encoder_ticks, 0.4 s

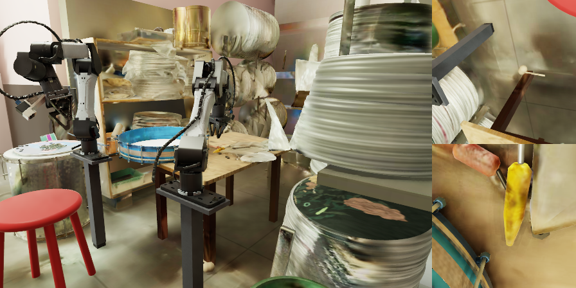R joints 31 139 131 -78 -8 28, 407 -40 95, 0 16 -99, 6 -99 -16, 33. L joints -142 75 68 -72 -25 51, -151 101 199, 11 -46 -88, 21 88 -43, 93. Camera -487 -828 325, 73 64 -22, 66 -75 0
2398,3629,3542,1161,1960,2366,33,431,2899,2826,1234,1759,2633,93

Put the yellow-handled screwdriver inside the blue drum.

2383,3638,3552,1187,1955,2345,34,431,2899,2826,1234,1759,2633,93
